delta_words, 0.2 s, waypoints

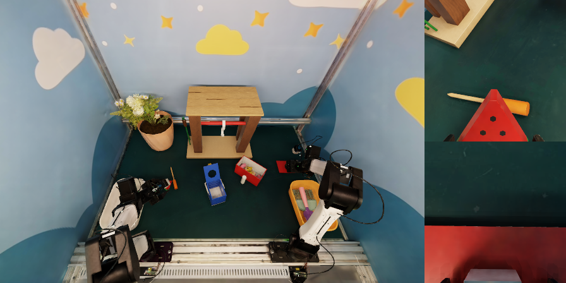R 485 859 528, -1 85 52, 100 1 0, 70. L -216 796 373, 54 50 67, 53 42 -74, 55. Camera 884, 2 77 64, 100 -2 0

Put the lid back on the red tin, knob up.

R left 1 down 1 away 6 tipaway 1 cw 1 close 1 L right 0 close 17
